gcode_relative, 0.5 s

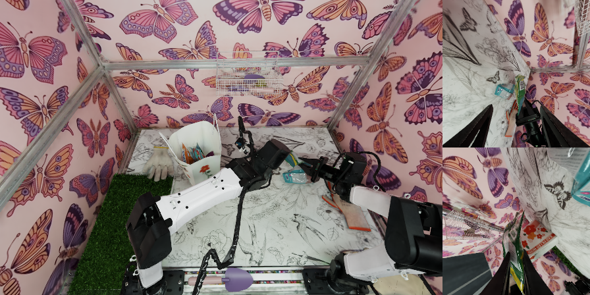R 393 -253 161, 69 68 -25, -55 27 -79, 19. L 350 -98 259, 75 -38 -54, 30 -53 79, 73. Camera -52 69 798, 64 0 -77, -1 -100 -1

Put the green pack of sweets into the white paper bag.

T1 G91 G1 X0.1 Y-0.1 Z0.2 A-0.2 B0.2 C-0.3 S13.5
T2 G91 G1 X0.9 Y-16.0 Z-8.5 A-2.2 B-0.8 C0.1 S72.8
